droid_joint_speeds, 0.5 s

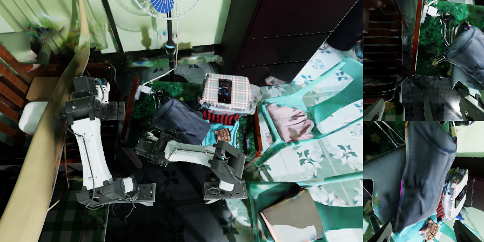R joints 69 98 69 -55 46 -2, 227 34 722, 70 -19 -69, 63 -29 72, 79. L joints 14 76 97 -84 7 11, 274 264 904, 47 -2 -88, 0 -100 2, 95. Camera -120 2 1573, 46 -2 -89, -3 -100 1

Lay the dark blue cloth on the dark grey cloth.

done
